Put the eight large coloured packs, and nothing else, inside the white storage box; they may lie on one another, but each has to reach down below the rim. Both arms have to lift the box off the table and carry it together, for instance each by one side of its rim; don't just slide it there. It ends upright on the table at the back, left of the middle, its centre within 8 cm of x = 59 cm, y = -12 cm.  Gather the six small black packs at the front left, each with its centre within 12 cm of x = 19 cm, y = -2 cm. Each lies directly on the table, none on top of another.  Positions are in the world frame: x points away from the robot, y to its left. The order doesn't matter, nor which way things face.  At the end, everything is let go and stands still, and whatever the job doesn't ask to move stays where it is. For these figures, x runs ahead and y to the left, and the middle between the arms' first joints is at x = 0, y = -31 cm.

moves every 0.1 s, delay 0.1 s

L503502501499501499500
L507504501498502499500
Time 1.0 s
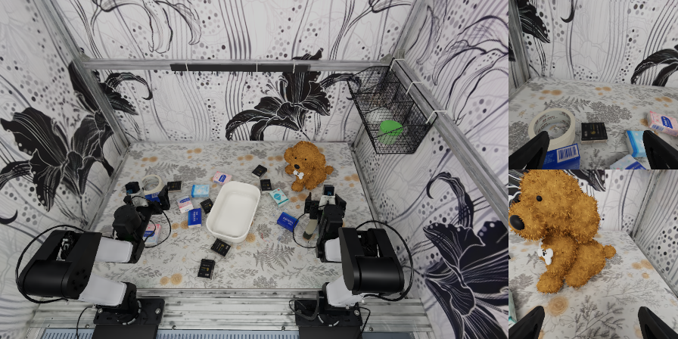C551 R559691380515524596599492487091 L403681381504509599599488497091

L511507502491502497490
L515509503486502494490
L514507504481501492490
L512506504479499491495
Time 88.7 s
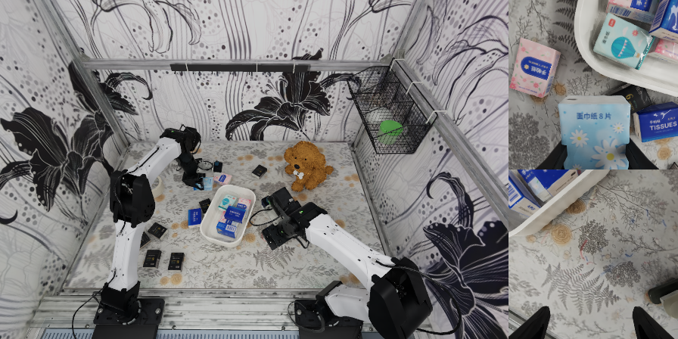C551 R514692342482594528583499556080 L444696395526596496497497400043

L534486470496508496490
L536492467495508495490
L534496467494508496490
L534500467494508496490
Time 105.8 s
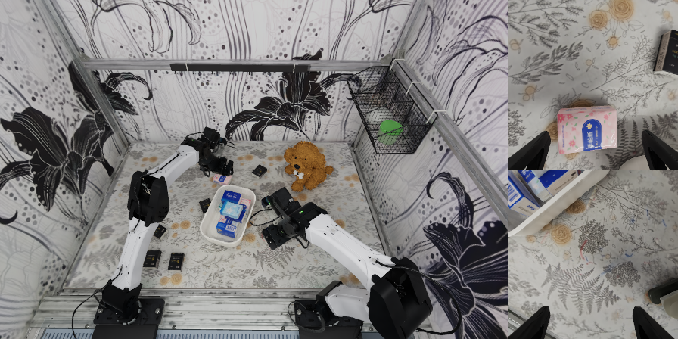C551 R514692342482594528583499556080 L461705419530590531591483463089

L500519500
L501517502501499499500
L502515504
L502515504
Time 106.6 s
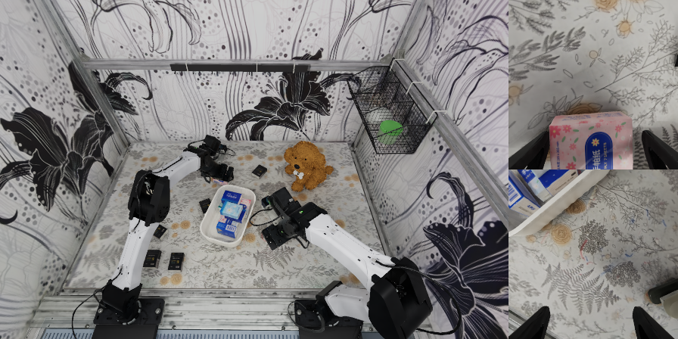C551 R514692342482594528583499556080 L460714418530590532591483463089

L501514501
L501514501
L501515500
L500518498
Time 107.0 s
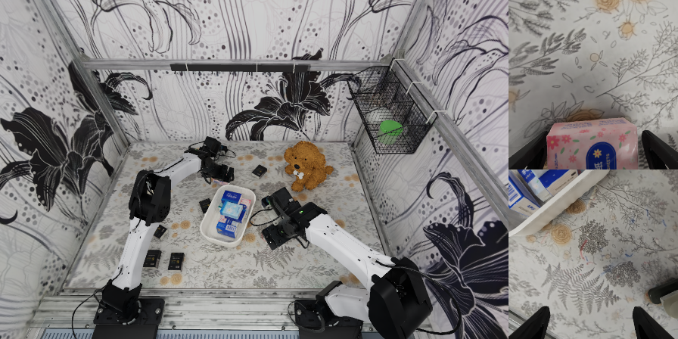C551 R514692342482594528583499556080 L461716420531589533591483462089

L499519496497499501463
L499520495497499501463
L499517494496499501479
L498516493496499501484
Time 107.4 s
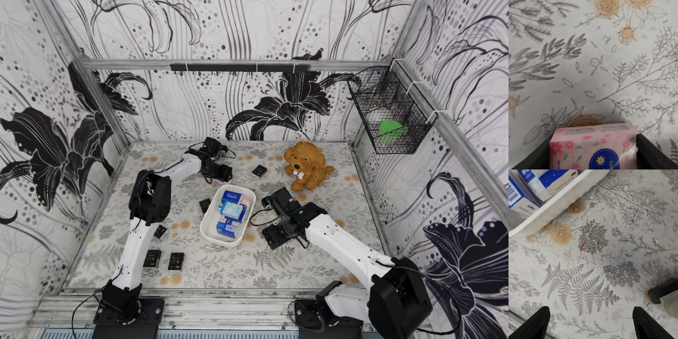C551 R514692342482594528583499556080 L461716421531588535591483462069

L498515493495499501484
L498514493495499501484
L498509492495499501490
L498504492495499501490
L498491492495499501490
L498477492495499501490
L498460492496499501490
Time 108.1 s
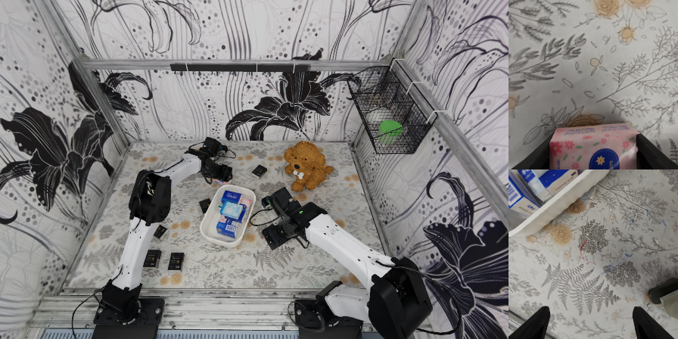C551 R514692342482594528583499556080 L461716420531589534591483462069

L499445496
L499444497
L499447496
L498461494
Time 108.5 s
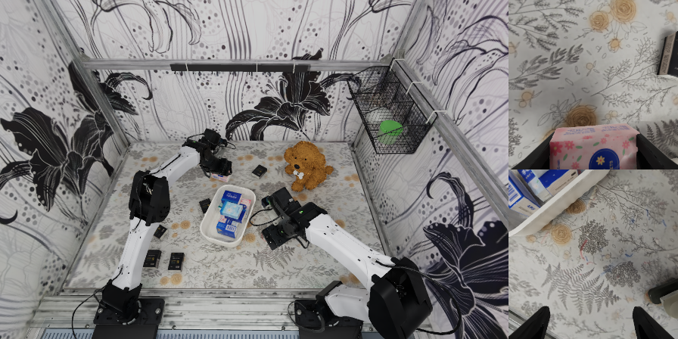C551 R514692342482594528583499556080 L461705420531589533591483462069

L497471493
L497479494
L498481496
L499480499
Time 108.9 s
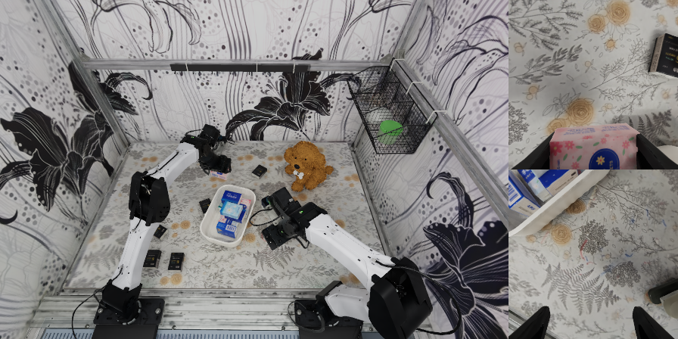C551 R514692342482594528583499556080 L461702419530591530591483463069

L500479501
L500480502
L500483502
L500487501
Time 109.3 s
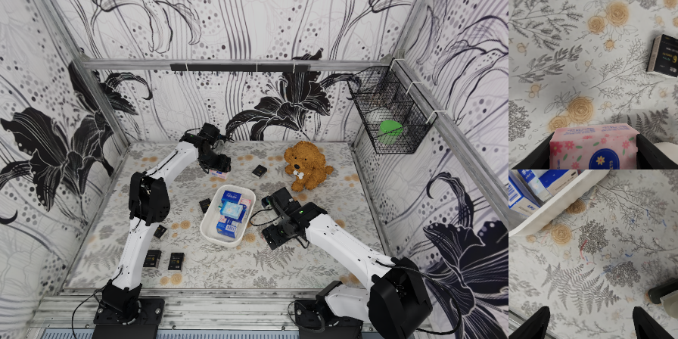C551 R514692342482594528583499556080 L461700419530591530591483463069

L501490500
L501493501
L501497501
hold
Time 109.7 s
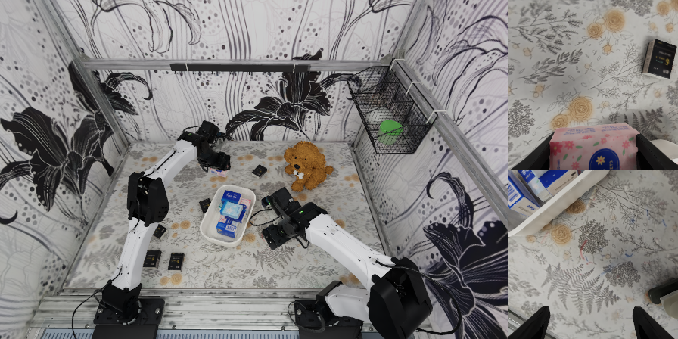C551 R514692342482594528583499556080 L460696419530590532591483463069

L501502500
L501502500
L501502500
L501502500
L500502500
L500502500
L500502500
L500502500
L500502500
L501497499
L501493499
L503482495502500500490
L505474490504501499490
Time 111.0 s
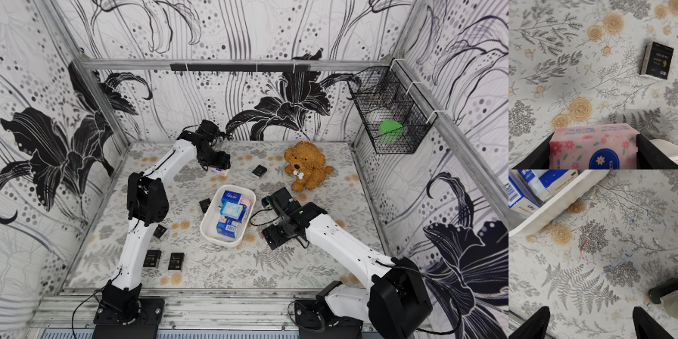C551 R514692342482594528583499556080 L461695419531589533591482463069

L510475476504499501490
L515476467505498503490
L520480466506497504490
L523492467506496505490
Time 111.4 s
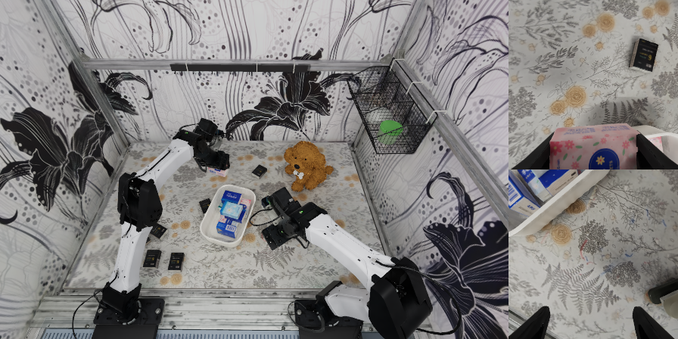C551 R514692342482594528583499556080 L462687411530589534592483463069

L519504468505494507490
L513512471504493508490
L512519473503493508490
L512522474504493508490
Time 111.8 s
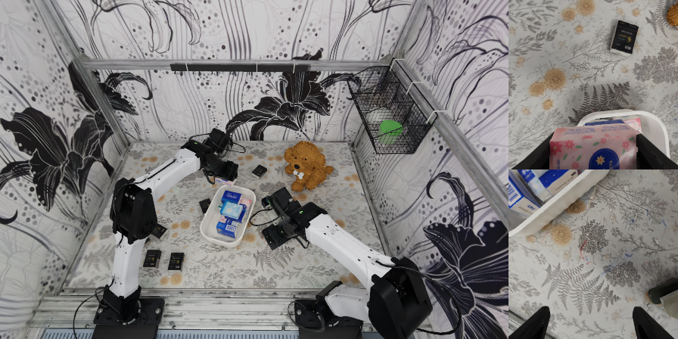C551 R514692342482594528583499556080 L470687398525590536593489464069

L510522476504494508490
L507527483502495508490
L504530490501497507490
L500528497501497506490
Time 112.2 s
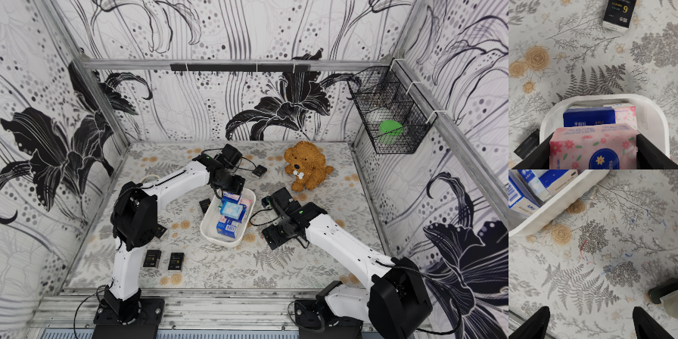C551 R514692342482594528583499556080 L475694389519591536594494466069

L496531499500497506490
R499500505500501500500 L496529500500498506490
R498500510 L496529500499498505490
R496500522500503501500 L495527500499499505490
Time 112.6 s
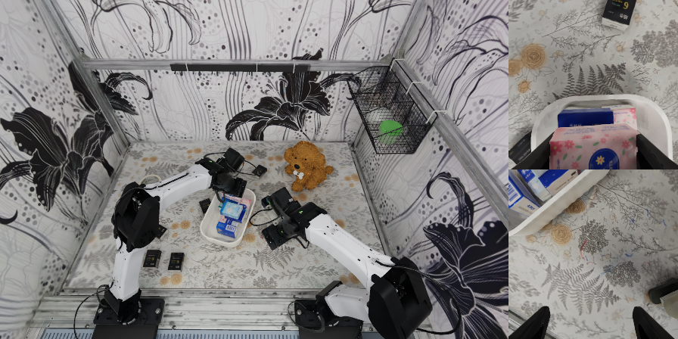C551 R514693342483595527583499556081 L475697389518591538594495467069

R493497535502504502500 L495525499498499506490
R489494546504503503500 L495524498498499506518
R487493549504501504500 L495523498498499506518
R487493550504498504500 L495521498498499506514
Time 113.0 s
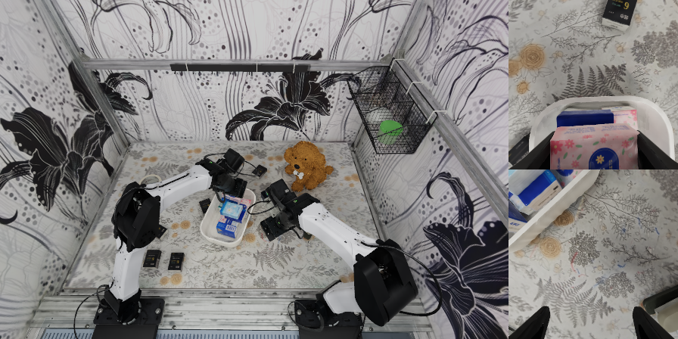C551 R513694351485595527585499552081 L475697389518591538594495467078

R487494549504497505500 L495519498498499506500
R486495548504494505500 L495512498498499506500
R486495547504493506500 L495505498498499506500
R486495548505491506500 L490493497498500505500
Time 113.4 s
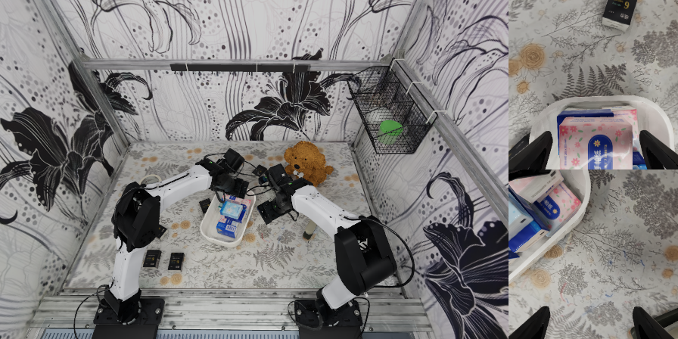C551 R511694365483594528585499553081 L475697389518591538594495467085

R486495548505490506500 L485483496498501505500
R485495547505490505500 L481478493498502505500
R485496546505490505500 L473477492498509503500
R486497545505490505500 L468478492498517501500
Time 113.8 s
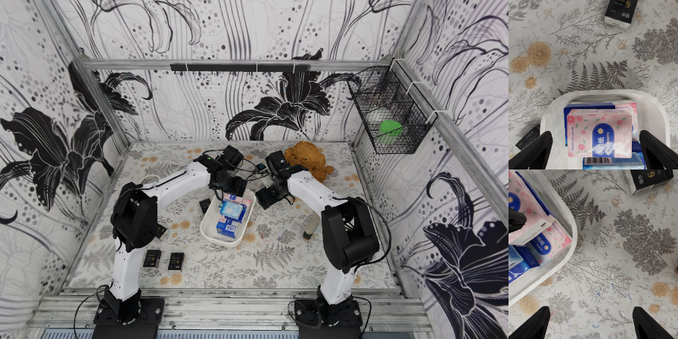C551 R508694380478593530581501558081 L473693388516592536594496467085

R487497545505489505500 L467487491498523499500
R488497546505489505500 L468501487497527500500
R487497546505488505500 L473512485498530499500
R487498544505488505500 L478514486500531497500
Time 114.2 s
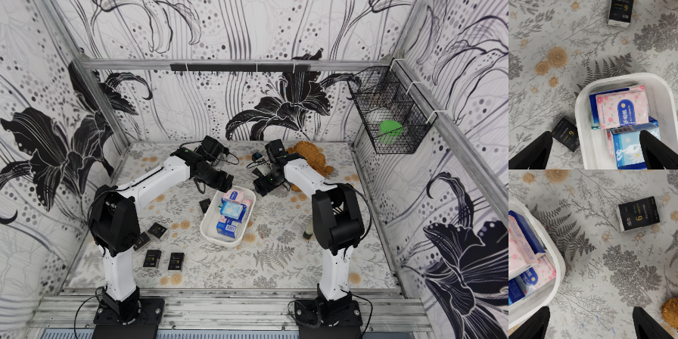C551 R505694395472590533576500565081 L462686387525591533587494452085

R488500542504488504500 L481512489504531495495
R489501540503488504500 L483509492507531493495
R489502539502489504500 L485510493510531492500
R490503538502490503500 L486512494511531491500
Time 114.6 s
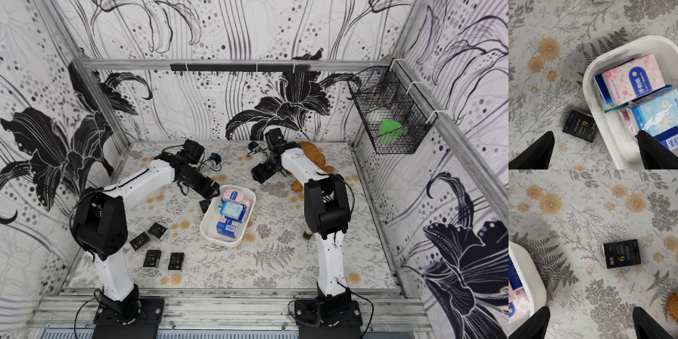C551 R501694410466587536570498572081 L453689384536590526572490432081

R490506536500491503500 L487514494513530491500
R491508535499492502500 L488515495515529490500
R493520525498494502500 L490521495515524491500
R497530512496496501500 L494523496513520493500
